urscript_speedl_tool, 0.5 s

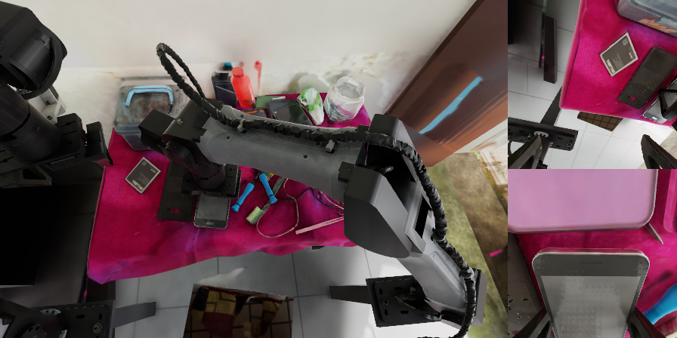R -65 544 191, 2 100 -2, 100 -2 -9, 70. L -269 390 171, 0 100 -1, 93 0 36, 92. Camera 558, 3 91 41, 100 -4 0

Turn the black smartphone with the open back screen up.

speedl(in_tool([0.001, 0.001, 0.000, 0.00, 0.00, 0.00]), a=5) # right
rq_move(23) # right
speedl(in_tool([0.000, 0.000, 0.000, 0.00, 0.00, 0.00]), a=5) # left
rq_move(1) # left
